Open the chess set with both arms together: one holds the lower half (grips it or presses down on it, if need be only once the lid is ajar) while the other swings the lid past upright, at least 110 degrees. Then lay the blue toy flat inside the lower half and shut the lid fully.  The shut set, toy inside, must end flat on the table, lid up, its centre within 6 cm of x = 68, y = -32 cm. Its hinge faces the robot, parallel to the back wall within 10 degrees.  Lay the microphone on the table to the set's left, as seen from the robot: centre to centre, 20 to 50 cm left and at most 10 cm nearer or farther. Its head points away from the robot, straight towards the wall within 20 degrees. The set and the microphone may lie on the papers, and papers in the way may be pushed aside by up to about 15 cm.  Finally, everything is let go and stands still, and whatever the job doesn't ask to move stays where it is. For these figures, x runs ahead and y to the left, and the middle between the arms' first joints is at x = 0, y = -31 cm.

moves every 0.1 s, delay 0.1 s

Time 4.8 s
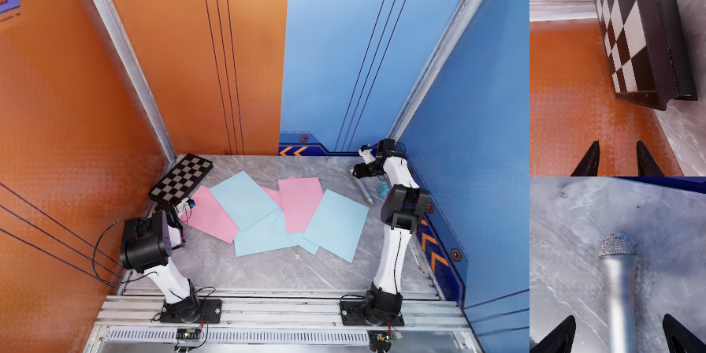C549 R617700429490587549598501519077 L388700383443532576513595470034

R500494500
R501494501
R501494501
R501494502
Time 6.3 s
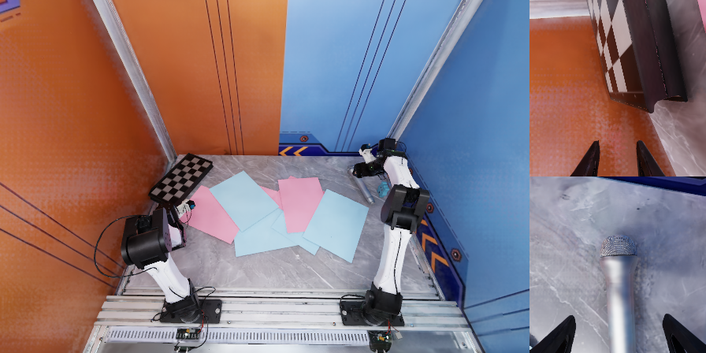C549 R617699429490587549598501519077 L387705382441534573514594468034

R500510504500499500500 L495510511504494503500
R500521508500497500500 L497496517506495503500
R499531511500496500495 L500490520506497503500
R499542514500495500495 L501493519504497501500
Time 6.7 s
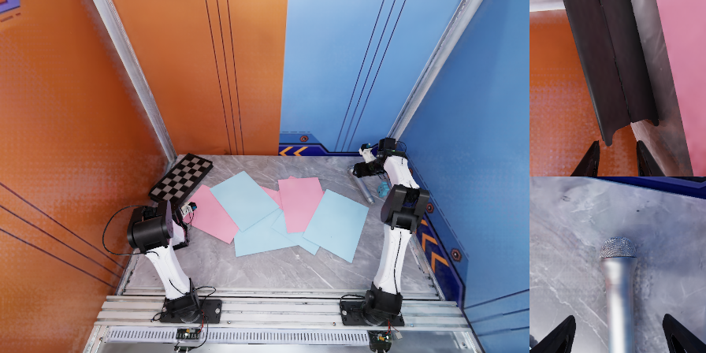C549 R617699430490586550598500520076 L386711386437533570513594467034

R498546513499496501495 L502501516502498500500
R497541513499497501500 L503505515
R496533514 L504509514
R496527515 L505507516
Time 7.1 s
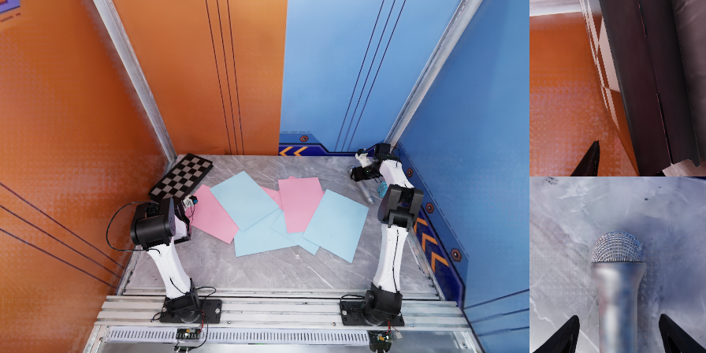C549 R618710433488587548597501523071 L386708391435530570511595470034

R496521511 L506505514
R496519506 L506505509
R496516503499499501460 L505506505501500498467
R496515502499499501460 L504506504501500498467
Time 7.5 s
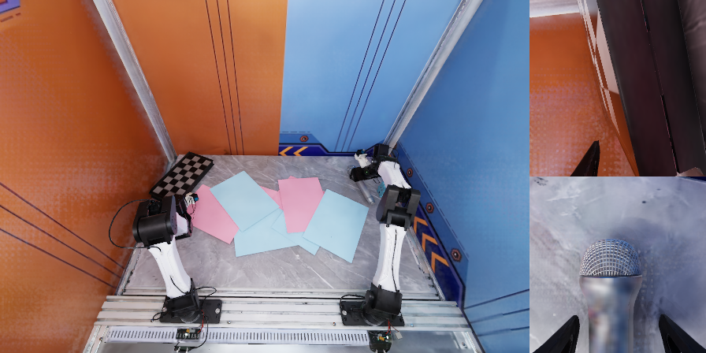C549 R618713435489586549597500523061 L386709394434531569511594469024

R496515502499499501460 L504502505502501498487
R496516501499499501464 L507514500497502496500
R497515501499499500465 L507515498496502496500
R497515501499499500465 L507515498496502496500
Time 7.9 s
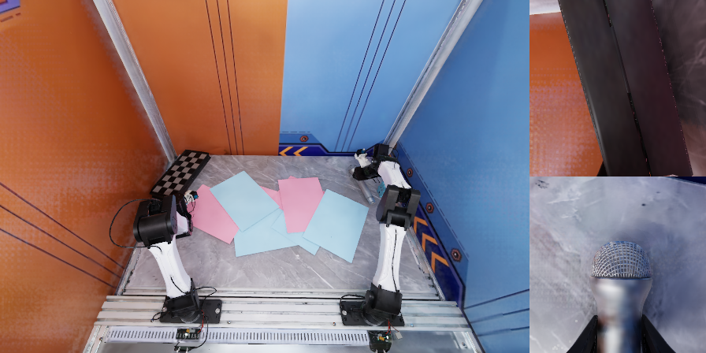C549 R618712436488586550597500523036 L385706396433527569511596474005

R496503496 L504508498500502497496
R495491492 L501502497503502498496
R495479487497500501490 L498495496506501498496
R494468484497500501490 L496489495509501498496
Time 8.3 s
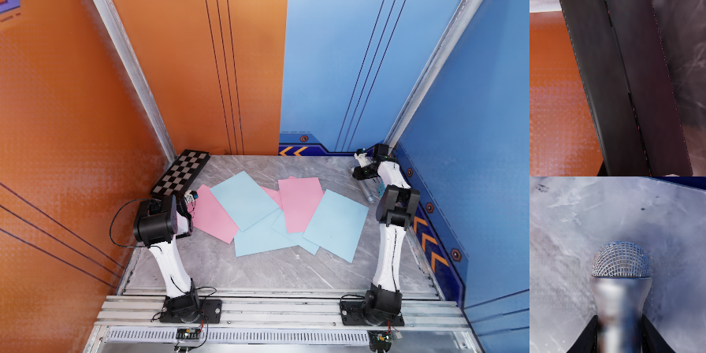C549 R618712437488585551597499523036 L386707396433527569512596475005

R494469485497500501490 L496489496508501499496
R494459484 L497489498507501500496
R495452484 L498490499506500500496
R495447484 L497490498506500500497
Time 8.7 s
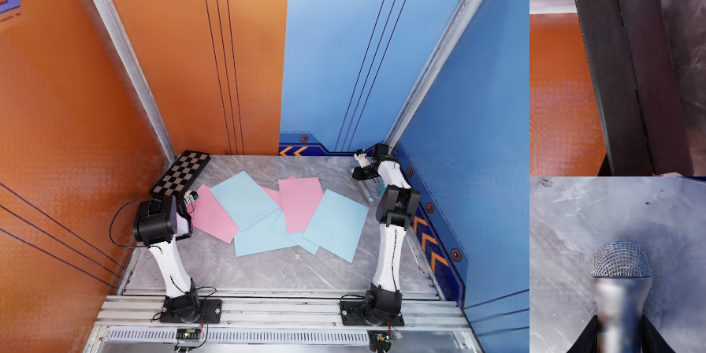C549 R617712435487587548597501523036 L386706395434526571513597478005

R497447488 L497490498505500500497
R498443492504500498490 L496491498505500500497
R499440496506500498490 L497491498505499500497
R500437497507500497490 L497491499504499500497
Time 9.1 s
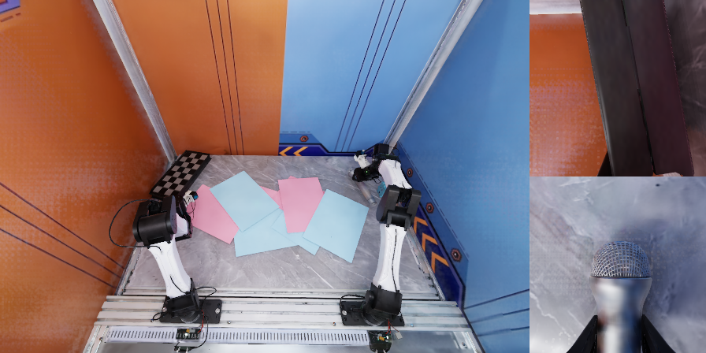C549 R616711431485589543597505523036 L386706395435525572514597479005

R500436498508500497490 L497492499503499501497
R500437498508500497490 L497493499
R500439497508500497490 L497494499
R500440497508500497490 L497495499
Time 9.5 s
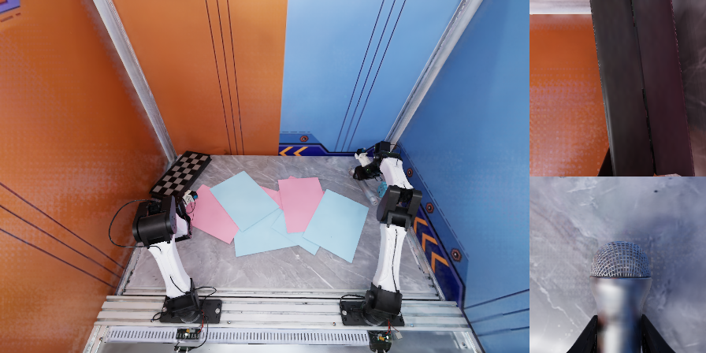C549 R616708430485589543597505524036 L386705395436524573514597481004

R500443497508500497490 L498495499
R500445498508500497490 L498496499
R500448499508500498490 L498496499
R501450499507500498490 L498496499
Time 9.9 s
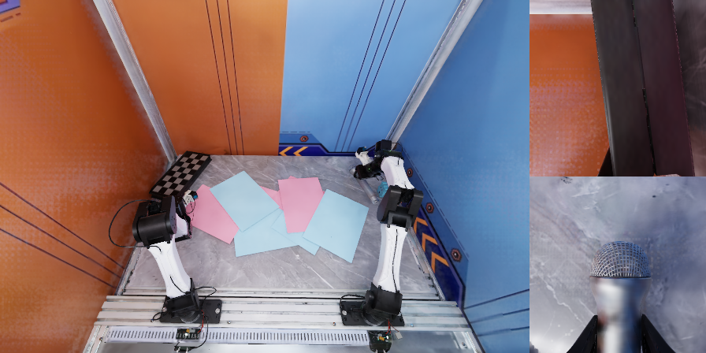C549 R616705430485589543597504524036 L386705395436523573514597481004

R501450500507500498490 L498496500
R501451500508500497490 L498496500
R500458499507501498490 L499496501
R500468498505501498490 L499496501
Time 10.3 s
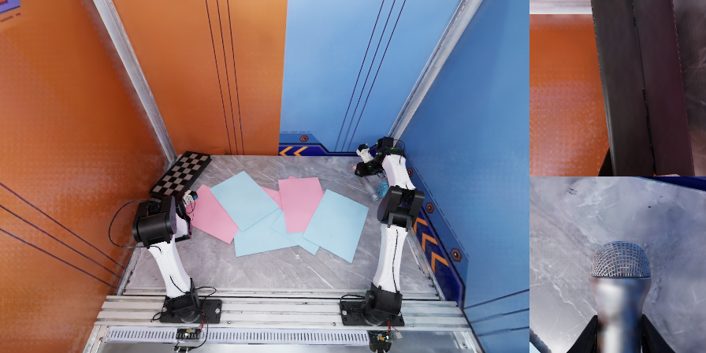C549 R616699430486588546597503524036 L386705395436523573514597481004

R500480498503501499490 L499496500
R500496498 L499497500
R501507498 L499497501
R501509498 L499497501
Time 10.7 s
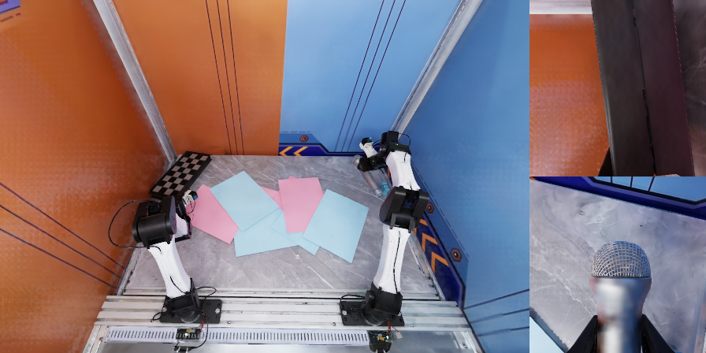C549 R616691430487586550597500524036 L386705395436524573514597481004

R501507499 L499497501
R501504501 L499497501
R501503501 L499497501
R500502501 L499497501
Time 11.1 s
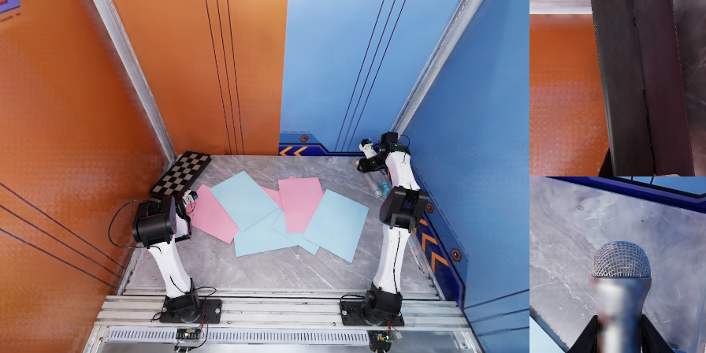C549 R616692430488586549597501524036 L386705395436524573514597481004

R500502501 L499497501
R500502501 L499497500
R500502501 L499497501
R500502501 L499497501
R500502501 L499498501
R500502501 L499497500
R500502501 L499497501
R500502501 L499498500
R500502501 L499498500
R500502501 L499498500
R500502500 L499498501
R500502500 L499498500
R500502500 L506498499501506500497
R500502500 L512498499501513500497
R500502500 L519499498501519499497
R500502500 L526500500501524499497
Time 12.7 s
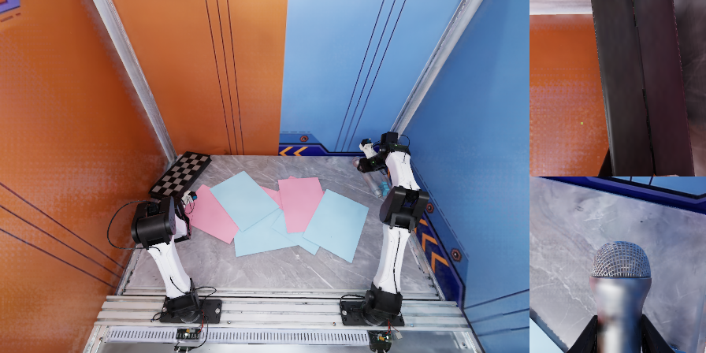C549 R616692430488586549597500523036 L385704394437523574513597481004

R500502500 L534502508501529498497
R500502500 L541504515500533498498
R500502500 L546505521500535498498
R500502500 L552506525499538497498
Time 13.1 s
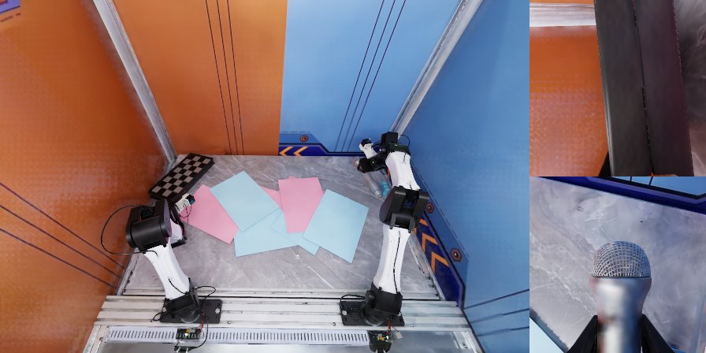C549 R616692430488586549597500523036 L386703392446521581510598481004

R500502500 L556507531499539497498
L557508536498540497498
L557509543498539497498
L557513545497538496498
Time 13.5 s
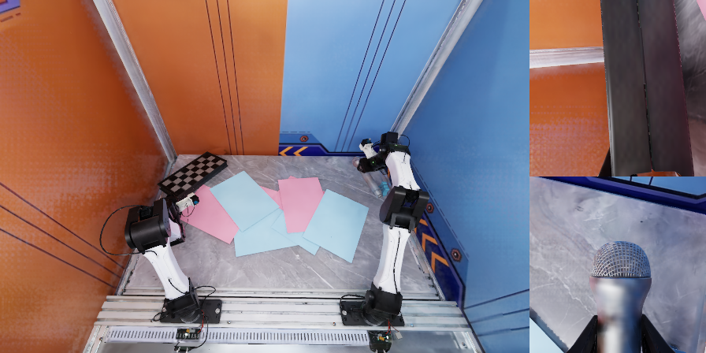C549 R616692430488586549597500523036 L393700399467519592504598481004

L550519533496531495498
L550522532495529494498
L551524534494528494498
L550524536493527494498
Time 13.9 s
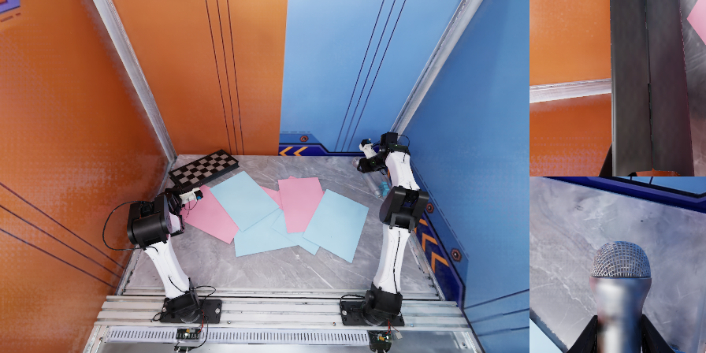C549 R616692430488586549597501523036 L399698411484517597499599483003

L553525537493528495498
L554525537493528495498
L554526535493527495498
L561526537493527495498
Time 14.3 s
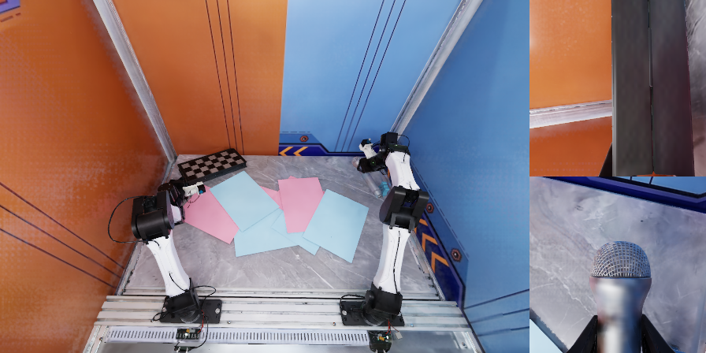C549 R616692430488586549597501523036 L403698422497517599497599483003

L566526537492527495498
L564527533492525495499
L564527528492523495498
L562527524492521495498
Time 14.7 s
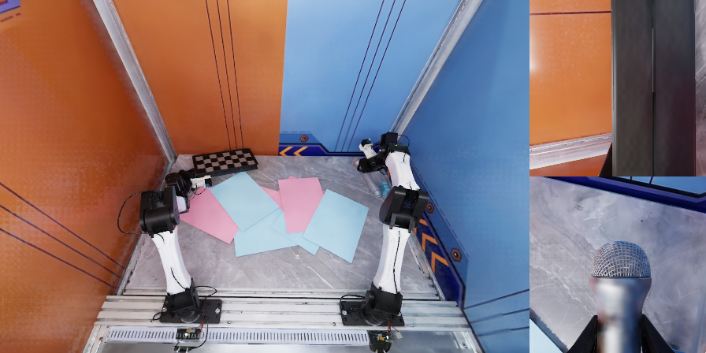C549 R616693430488586549597501523036 L413698435512517598494598483003

L558528520492519495498
L563528512492517495498
L568528505492514496498
L566527501492512496498
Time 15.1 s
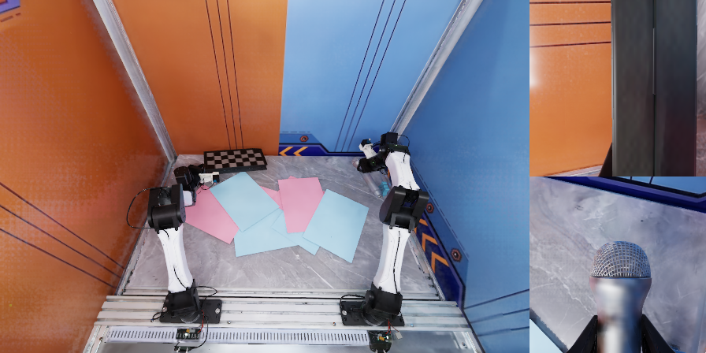C549 R616693430488586549597501523036 L424698442521518596493598484003

L568527499493511496498
L568527497493510496498
L562527496493509496498
L562526494493509496498
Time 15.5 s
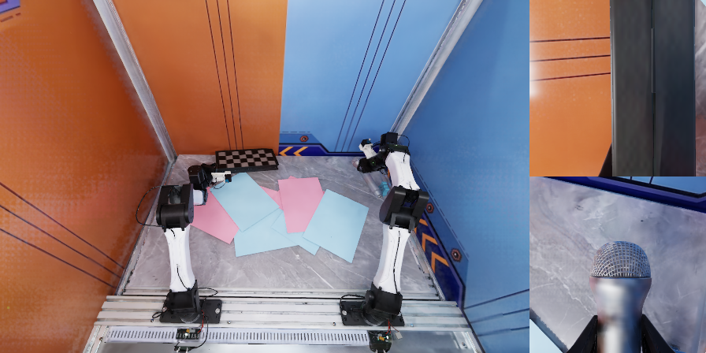C549 R616693430488586549597501523036 L439699443524518595493598483003

L563526494493508497498
L559526493493508497498
L562526493494508497498
L564526493494508497498
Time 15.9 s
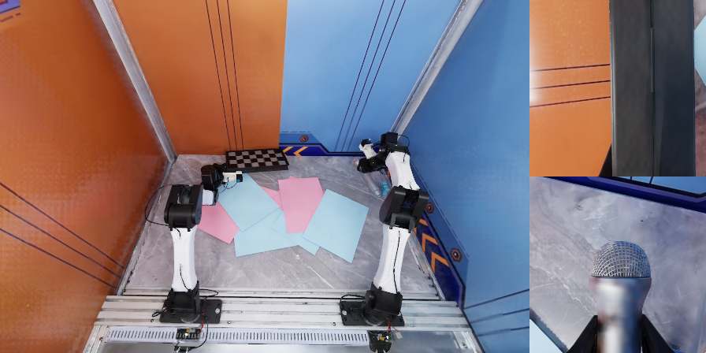C549 R616693430488586549597501523036 L452699443524519595493598483003

L560526494494508497498
L562526494494508497498
L564525494494508497498
L561525493494508498498
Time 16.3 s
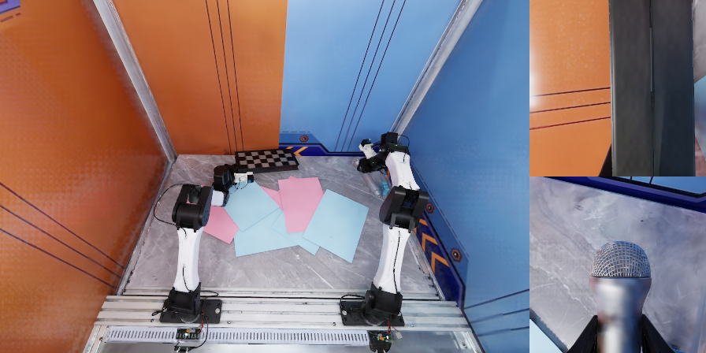C549 R616693430488586549597501523036 L465699443524518595493598483003

L563524493494508498498
L564525492493508498498
L560525492493508498498
L561526491493508498498
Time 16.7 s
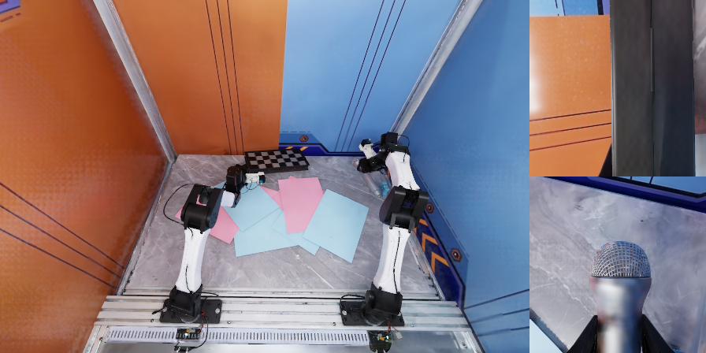C549 R616693430488586549597501523036 L479699442525518595493598483003

L563526491493508498498
L560527491493508498498
L550526486493509499498
L540526481493511499498
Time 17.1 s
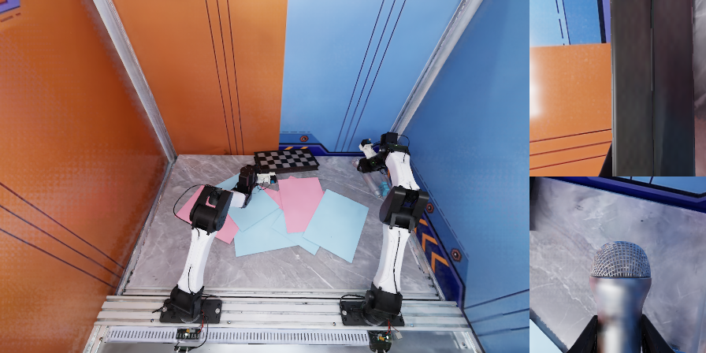C549 R616693430488586549597501523036 L491699441525518595494598483003

L516526476493513499498
L498527471493515499498
L497525472493515500498
L492517482494519500498
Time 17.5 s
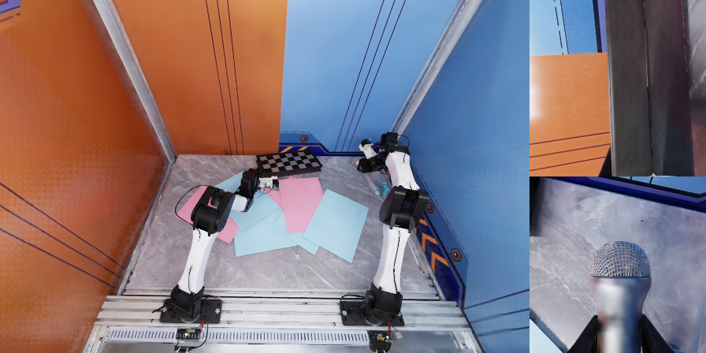C549 R616693430488586549597501523036 L492702437528519594495598482004

L486513491495521500498
L485512499495523500498
L486511504496524500498
R485495499502502504490 L492510507496522500498
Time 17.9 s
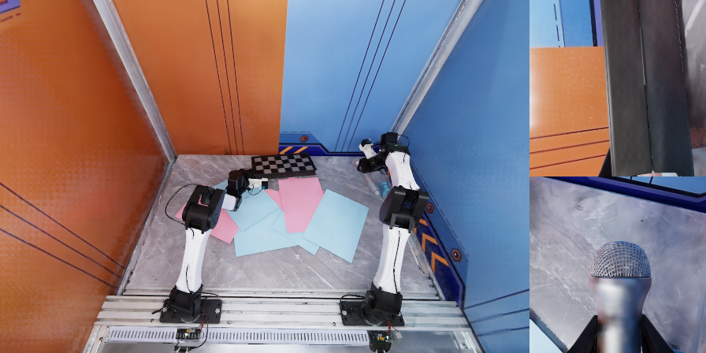C549 R616693430488586549597501523036 L482703438538520590494598481004

R471491497504504509490 L498511508496522500498
R460483495507505513490 L502516506495520499498
R453460500513506514490 L509520500494517498498
R454441508519508515490 L514521494494514498498
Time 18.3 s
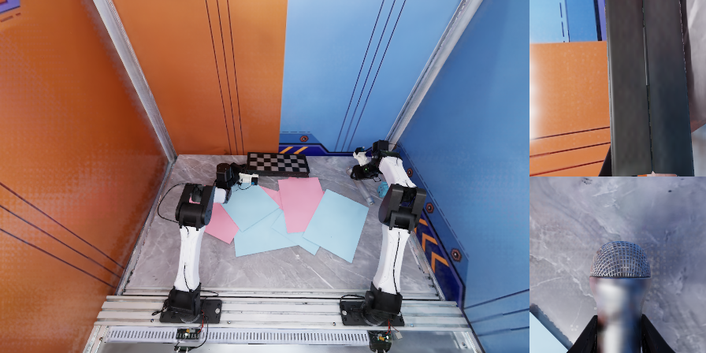C549 R607703425482588543597510520036 L475700443548519585490598484003

R458437511521508515490 L517522491494512498498
R458443510519509516490 L519523488495511503514
R458452507517509516490 L518525486495512508511
R458457506515509516490 L518525484496511511508
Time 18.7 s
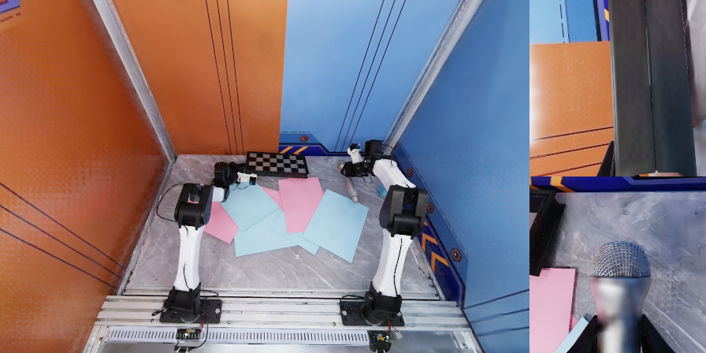C549 R594694425475580555597520515036 L474701444550520584488598484010

R457456505515509517490 L517524485494510508514
R457452506516509518490 L516523486492508504514
R459450506517509518490 L514521488490507501508
R458449506516507519490 L515518489491506499500
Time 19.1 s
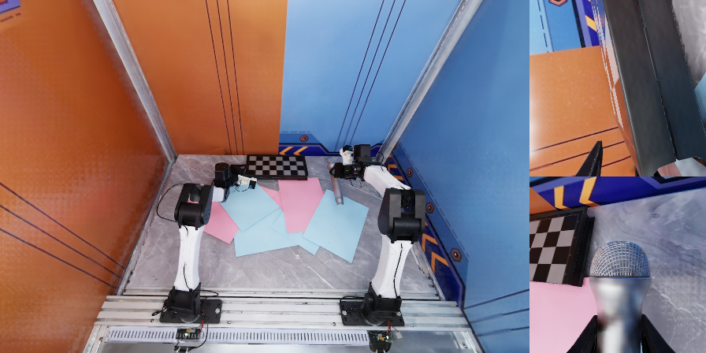C549 R579692424469573561594533509036 L474705442550527582478596482029

R457450506515506520490 L515515491492506498500
R460452506514506520490 L515511492494506498500
R458454504512504521490 L512510492494506498500
R457455503511503522490 L509510492494506498500
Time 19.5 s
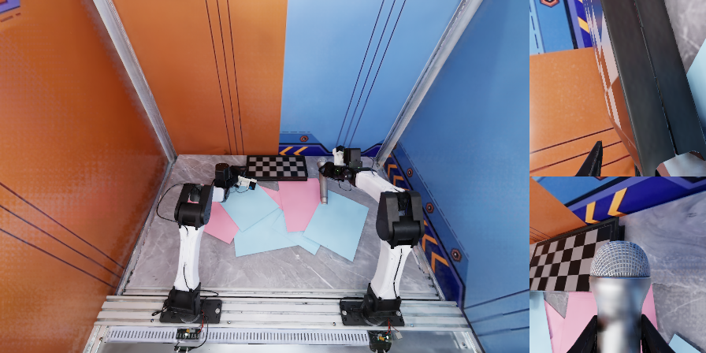C549 R566689423461563567588548506036 L474707442550530581477595479029

R462455503511502521490 L508510493494506498500
R461455502511502522490 L502507492494506498500
R459454501511501523490 L495503492494506497500
R464454501511501521490 L493502492494506497500
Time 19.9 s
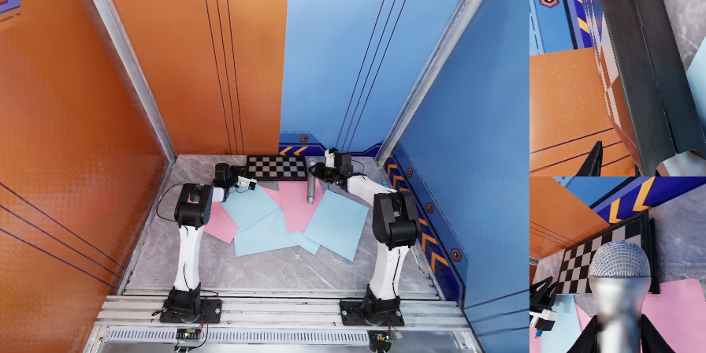C549 R553688422452555569578562505036 L474707442551530581477595479029

R461452501511500522490 L493496481491504493509
R459452501510501523490 L498494468486504490509
R464454502510501522490 L504498462484504488505
R462458501509500522490 L507499458481503485506
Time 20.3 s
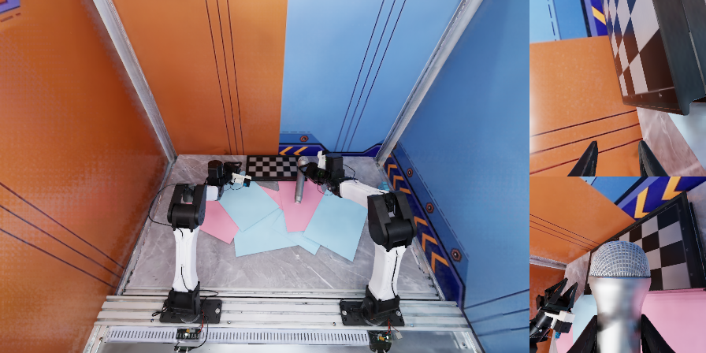C549 R541684421443544570565576506036 L468698440550526582481596481037

R463462501508500522490 L507503456479502483506
R465467501507500521490 L507509454477501483500
R463474500505498521490 L506507453477501482506
R462481500503497521490 L506505453476501481506
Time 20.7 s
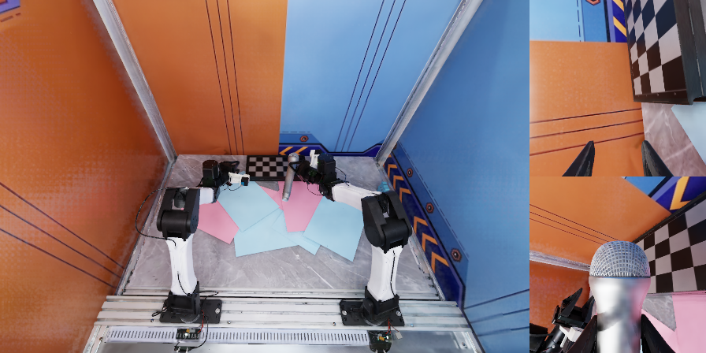C549 R528678420436530571550586509036 L467688430551526582493596474044

R465484500502497520490 L506507454476501481500
R465483500501496520490 L506506454476500481506
R464478500501495521490 L506508453475500481506
R466475501502495520490 L507511454474501482500
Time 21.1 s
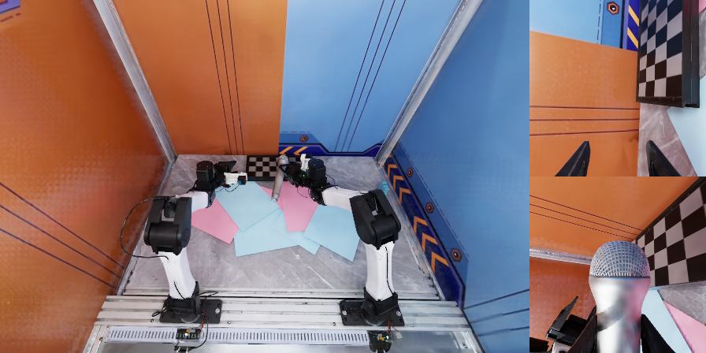C549 R517681419429522567535593506036 L466678419552525582508594466052

R464471502503494521490 L506510454474501481506
R463468502503493521490 L506510453474500481506
R465468501503493521490 L506514454473501481500
R465469500502493521490 L507513454473501481506
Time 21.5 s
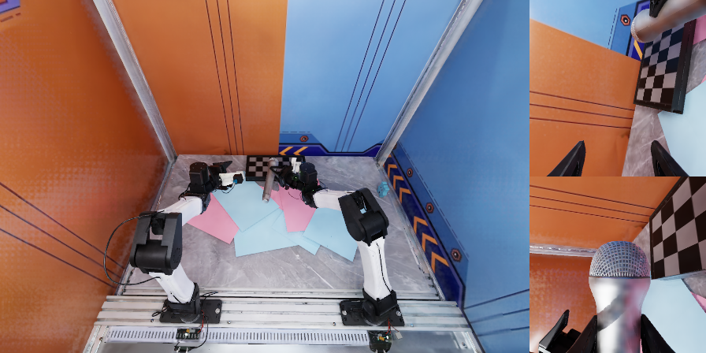C549 R506682418422514561519598503036 L465669408553524582523588459059

R464471499502492521490 L506512454473500481506
R466471499502493520490 L507516454472501481500
R464472498502492521490 L507516456472501481505
R466472498501493521490 L507520461471501481505
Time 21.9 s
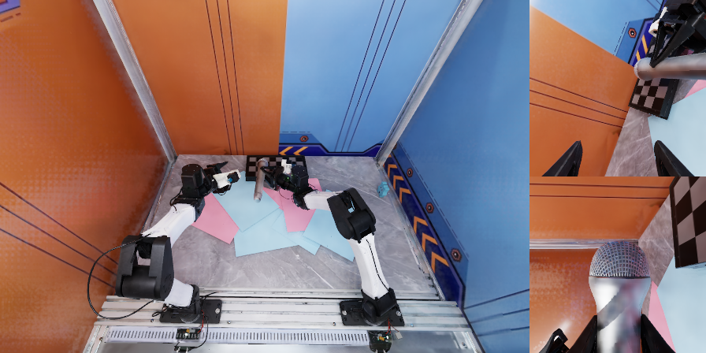C549 R494682417416504555503600499036 L464660397553524581537580453065

R468471499502493520490 L507525465471501482500
R479472499503495516490 L508532473474502486500
R484472499503496514490 L508535479475502487500
R487472500504497513490 L508537482477502488500
